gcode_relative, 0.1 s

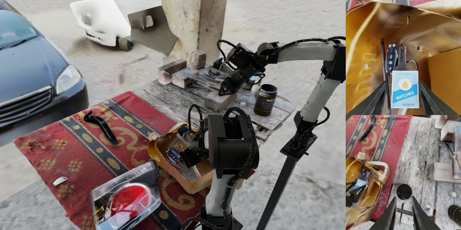R 320 -115 228, 56 16 -81, 26 -96 -1, 30. L 275 140 46, 63 -3 -78, -5 -100 0, 62. Camera -166 640 758, 58 -55 -60, -69 -73 0

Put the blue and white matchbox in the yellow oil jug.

T2 G91 G1 X-0.1 Y-0.3 Z-0.4 A0.0 B0.0 C0.0 S62.7
